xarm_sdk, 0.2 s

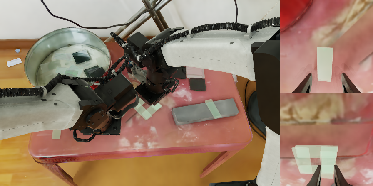R 291 -77 23, 0 -1 -100, 63 -78 0, 22. L 216 72 22, 21 -2 -98, -9 -100 0, 50. Camera 10 3 582, 48 -6 -87, -7 -100 3
right.set_servo_cartesian([291.1, -77.3, 23.4, 179.8, 0.5, 39.2])
right.set_gripper_position(201)
left.set_servo_cartesian([215.9, 71.9, 22.4, 179.9, -12.2, -4.9])
left.set_gripper_position(450)

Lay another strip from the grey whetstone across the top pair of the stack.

right.set_servo_cartesian([291.8, -76.9, 22.2, 179.7, 0.1, 38.8])
right.set_gripper_position(151)
left.set_servo_cartesian([212.0, 76.6, 13.8, 181.0, -11.1, -5.1])
left.set_gripper_position(461)
